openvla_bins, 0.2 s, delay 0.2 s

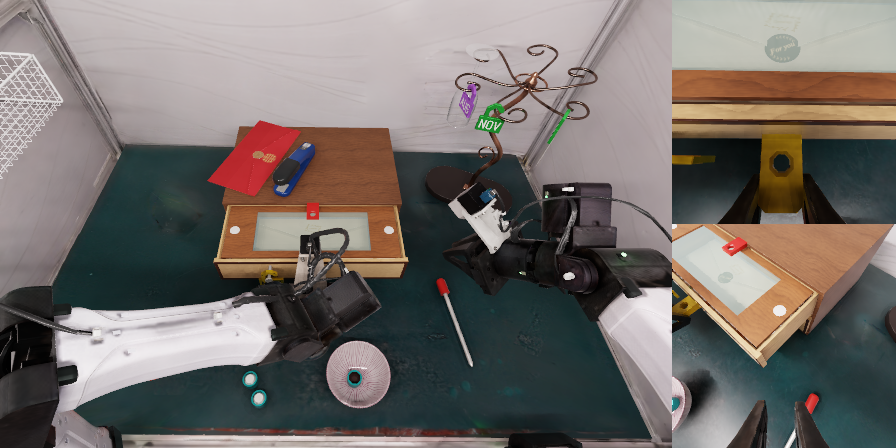R 194 45 581, -53 -4 85, 73 -53 43, 19. L -43 124 645, -4 -12 99, 100 0 4, 26. Camera 688, 3 -61 -79

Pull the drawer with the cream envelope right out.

128 128 128 128 128 128 56 129 132 124 124 129 127 42
